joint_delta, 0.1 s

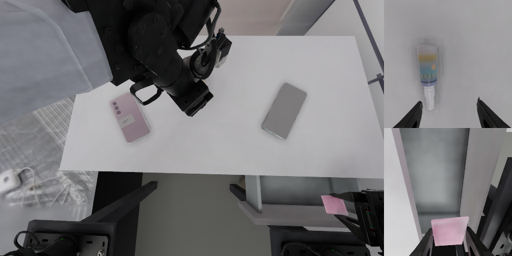R joints -11 62 33 -64 -1 78, 129 -332 206, -3 2 -100, -100 -3 3, 40. L joints -35 123 101 -51 9 13, 382 14 237, 16 -28 -95, -76 -64 6, 68. Camera 229 7 553, 21 2 -98, 3 -100 -1

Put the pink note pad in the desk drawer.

R499483506494506514460 L510496507504469505501
